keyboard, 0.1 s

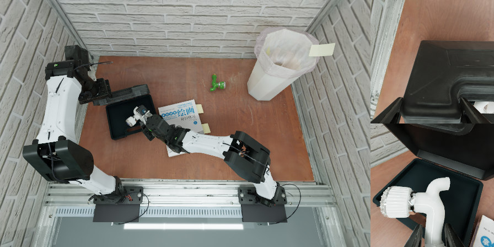R -167 737 314, -65 51 57, 67 2 74, 26. L -336 636 380, -10 96 25, 95 1 31, 73. Camera 844, 1 92 38, 100 -2 0

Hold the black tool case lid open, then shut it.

R> a5 f2 x26 L> a1 w3 x2
